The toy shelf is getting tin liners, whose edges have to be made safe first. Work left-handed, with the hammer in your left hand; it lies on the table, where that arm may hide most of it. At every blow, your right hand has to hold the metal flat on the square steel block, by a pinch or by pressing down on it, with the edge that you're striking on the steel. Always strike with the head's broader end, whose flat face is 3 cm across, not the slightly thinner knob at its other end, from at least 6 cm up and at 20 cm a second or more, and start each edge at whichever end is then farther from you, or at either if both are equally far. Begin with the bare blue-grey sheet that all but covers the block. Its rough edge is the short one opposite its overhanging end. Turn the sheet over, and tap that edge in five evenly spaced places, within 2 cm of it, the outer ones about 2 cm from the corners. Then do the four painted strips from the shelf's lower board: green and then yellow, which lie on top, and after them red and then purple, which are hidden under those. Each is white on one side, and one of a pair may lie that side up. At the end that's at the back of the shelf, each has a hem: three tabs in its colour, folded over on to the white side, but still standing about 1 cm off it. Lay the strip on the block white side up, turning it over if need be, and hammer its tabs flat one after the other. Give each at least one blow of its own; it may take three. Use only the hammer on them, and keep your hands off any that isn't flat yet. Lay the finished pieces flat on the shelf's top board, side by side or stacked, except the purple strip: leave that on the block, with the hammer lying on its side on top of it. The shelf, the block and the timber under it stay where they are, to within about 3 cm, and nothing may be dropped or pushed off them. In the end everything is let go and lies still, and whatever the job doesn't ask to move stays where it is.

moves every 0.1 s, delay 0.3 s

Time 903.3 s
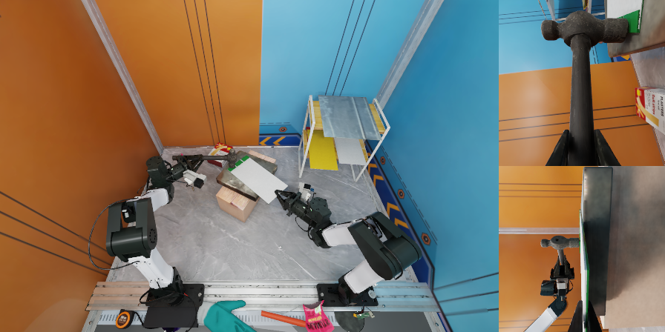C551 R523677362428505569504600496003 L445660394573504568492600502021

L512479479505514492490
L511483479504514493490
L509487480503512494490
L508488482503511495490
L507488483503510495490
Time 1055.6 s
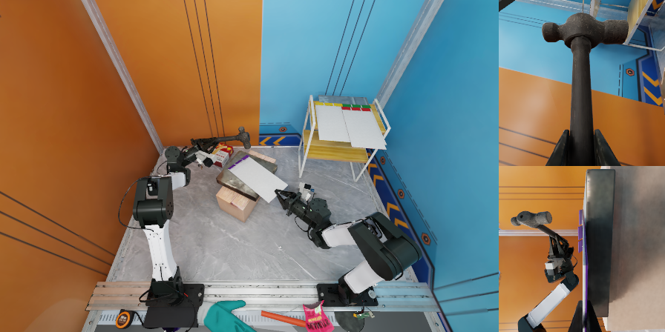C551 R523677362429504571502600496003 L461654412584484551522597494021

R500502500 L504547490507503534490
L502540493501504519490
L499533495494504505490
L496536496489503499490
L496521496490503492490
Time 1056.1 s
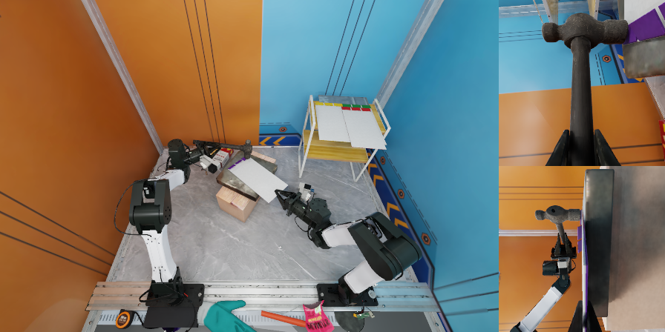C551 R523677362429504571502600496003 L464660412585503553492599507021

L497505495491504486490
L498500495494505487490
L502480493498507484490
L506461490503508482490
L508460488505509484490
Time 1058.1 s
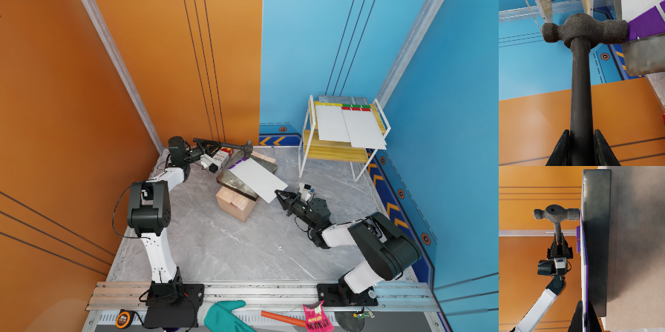C551 R523677362429505571502600495003 L465658411584507554486599509021

L491510494492506485490
L489500494493507483490
L489489492497508485490
L496484489501509489490
L503479485504511491490
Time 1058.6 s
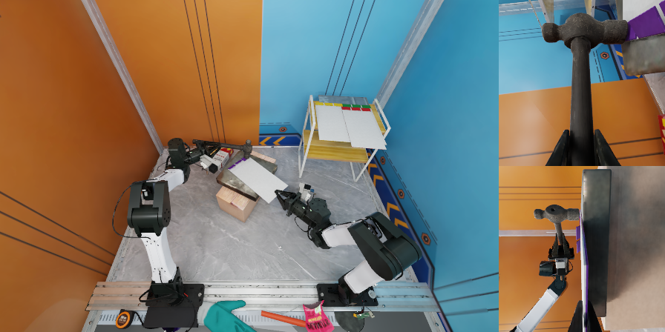C551 R523677362429505571503600495003 L463661412583504556492600503021

L507481484504512492490
L507485484503512493490
L506490485502511494490
L503494488501509495490
L501497491501508495490
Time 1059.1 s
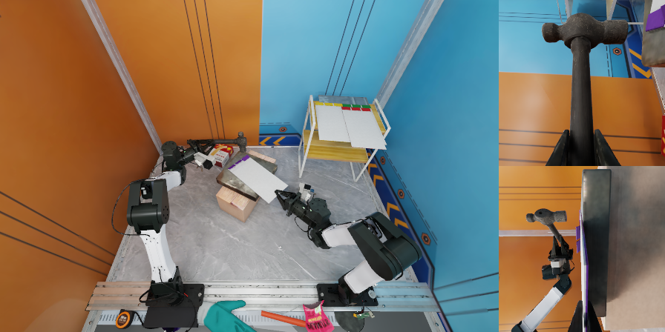C551 R523677362429505571503600495003 L457655413582494557507600500021

L499498493500507495490
L500501494500506496490
L501502495500505498490
L502503496500504499490
L502504497500503500490
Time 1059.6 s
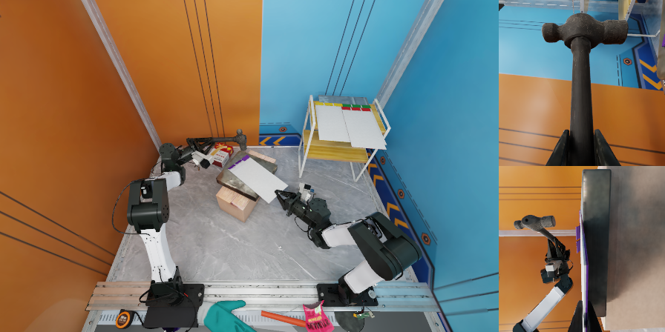C551 R523677362429505571503600495003 L457651410584487553515599501021

L502506498
L502506499
L501507500
L501506500
L500504501
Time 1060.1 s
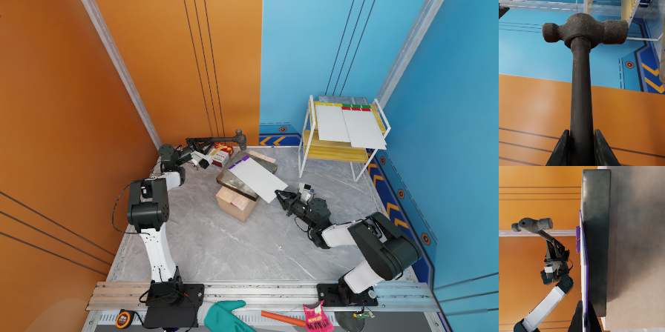C551 R523678362429505571503600495003 L457650409585485551516599502021

hold
hold
hold
L497497496497500494490
R500500500501500500498 L495496492493499489490
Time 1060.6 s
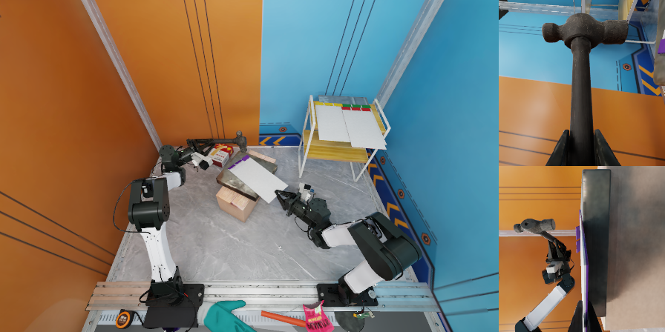C551 R523678362429505571503600495003 L458652409586486549516599501021

L493495488491499484490
L491495487489497481490
L490489488490496479490
L488485489490494478490
L488498495495493491490
L489511498501492505490
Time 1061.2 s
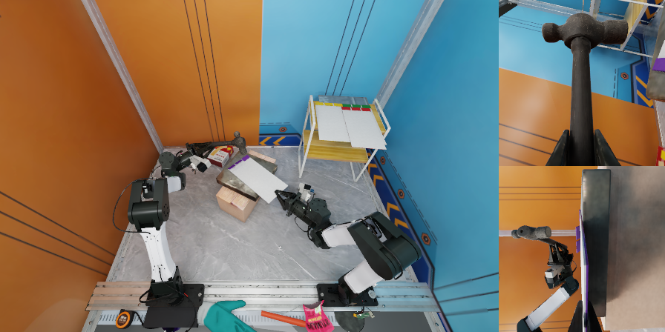C551 R523678362429505571502600495003 L457653405585481549527596489021

L491521500506492517490
L495532501507493524490
L499538499506496528490
L502539496507498531490
L503539492507500532490
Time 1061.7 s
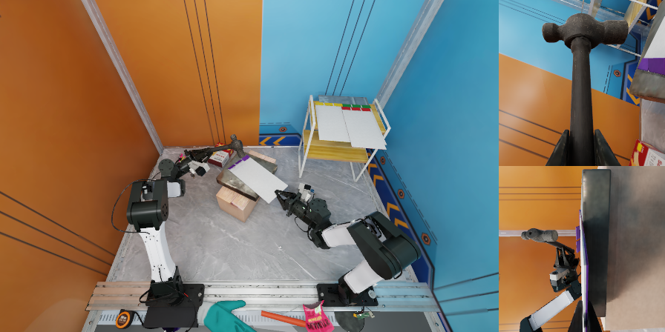C551 R523678362430505571502600495003 L454661403582484555530594483021

L503551492506501535490
L502544494499502520490
L500536495494502506490
L498539496489501499490
L498524495489502493490
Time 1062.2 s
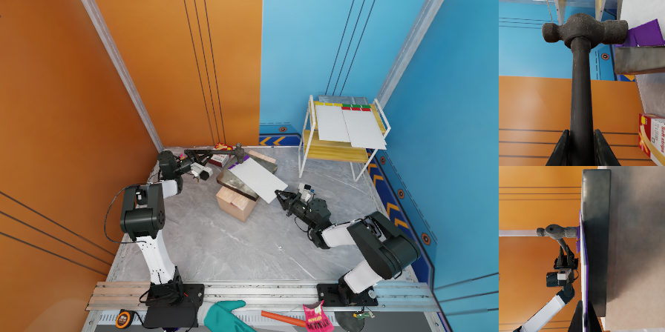C551 R523678362430505571502600495003 L455662403582499557502600499021

L499508495490503487490
L500503495492503488490
L502484493497504485490
L504463491502505483490
L505460490505505485490
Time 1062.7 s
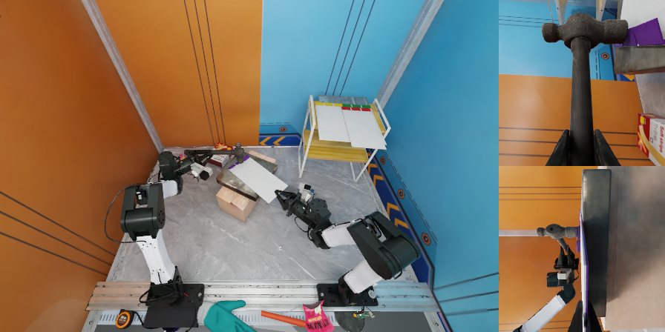C551 R523678362430505571502600495003 L454663404581498558507600494021

L506453490506504484490
L506449492506503482490
L504456495506502485490
L502481499506500497490
L502507502506498510490
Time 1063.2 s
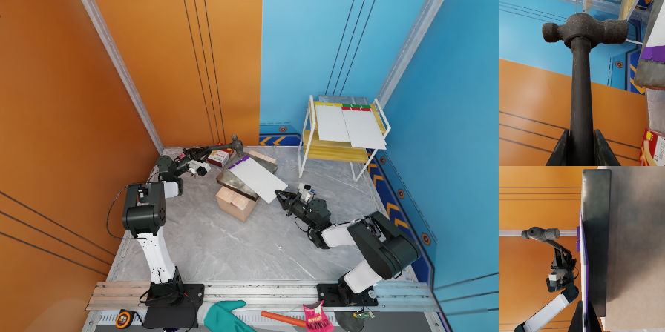C551 R523678362430505571502600495003 L454656402581485557526596490021

L501531504504497519490
L502545503503497526490
L503551501502498529490
L502552497502498531490
L502547493504500532490
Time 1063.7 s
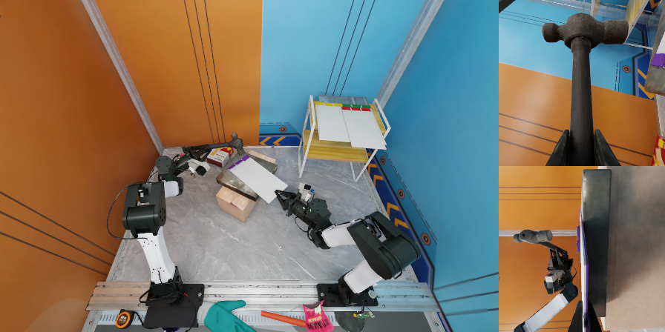C551 R523678362430505571502600495003 L454654402582484555523597495021

L502547491506501534490
L500540493500502520490
L497532495493501506490
L495534496489500499490
L495520496489501493490
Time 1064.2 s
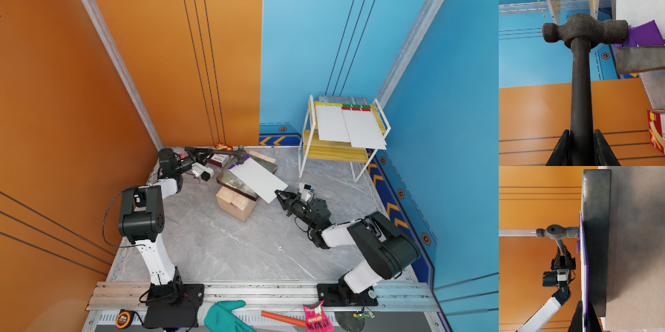C551 R523678362429505571502600496003 L457660402583502556493600507021

L496504495491502487490
L497499495493503487490
L500480493498504485490
L505460491503505482490
L508458489506506485490
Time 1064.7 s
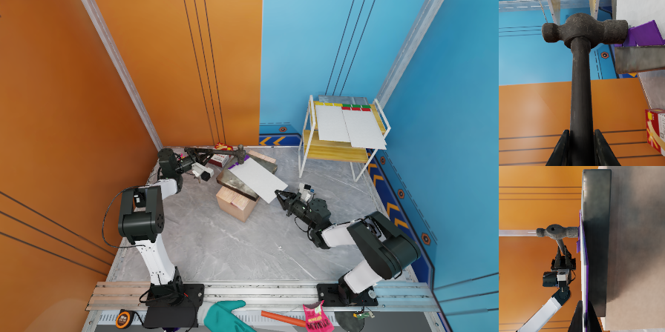C551 R523678362429505571502600496003 L455661403581501558498600501021

L509451487508506484490
L508450489508505482490
L506458491507504485490
L506484495506502498490
L504508498506500511490
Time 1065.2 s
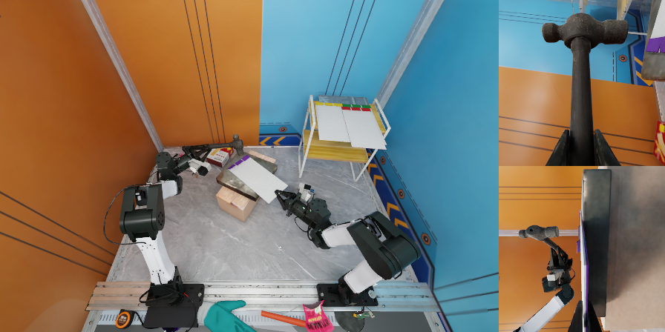C551 R523678362429505571502600496003 L454652402580486558518598499021

L503528501505499521490
L503541501503499527490
L503546498503499530490
L503545495503500531490
L503540491500501529490
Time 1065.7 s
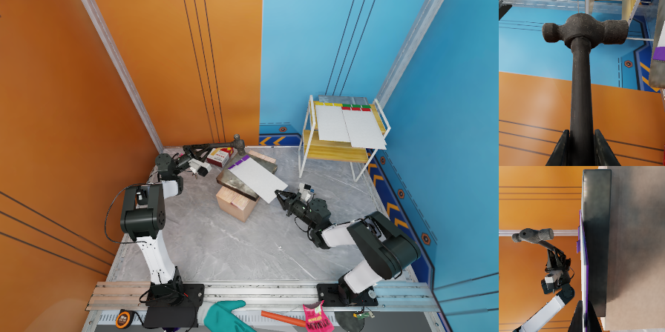C551 R523678362429505571503600496003 L455653401582487556515599502021

L503544490496501528490
L499541493495501517490
L496535494496502507490
L494527495493501497490
L493516496492502490490
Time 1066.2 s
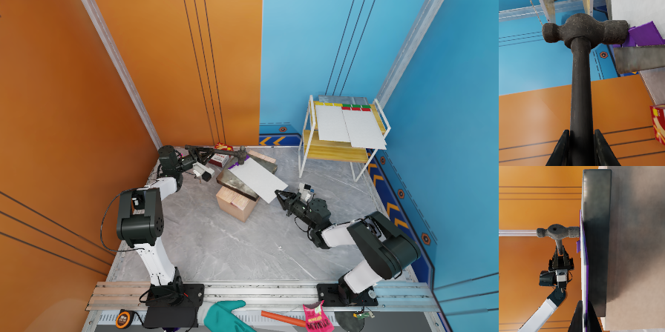C551 R523678362429505571503600496003 L458658401582506557487599510021

L489507496491502485490
L487497495493503484490
L487487492497504485490
L494482490501506490490
L501478488504508492490
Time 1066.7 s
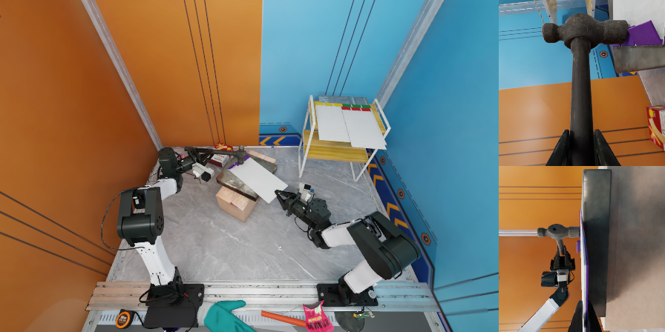C551 R523678362429505571503600496003 L455661402581503559494600504021

L505479486504509493490
L506483486504509494490
L504486488503508495490
L501488490503506495490
L499489492502505495490
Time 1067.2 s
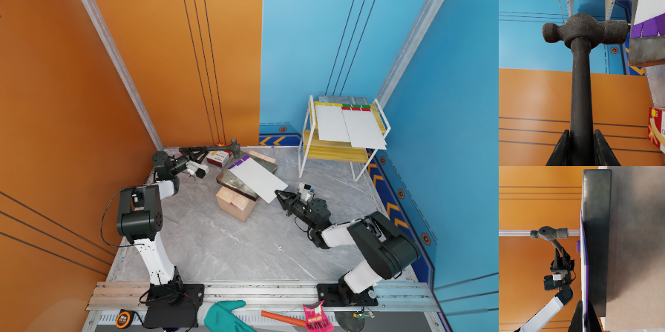C551 R523678362429505571503600496003 L450656402580493560508600500021

L498490494501504495490
L499492495501503497490
L500494496501503498490
L501496497
L501498498
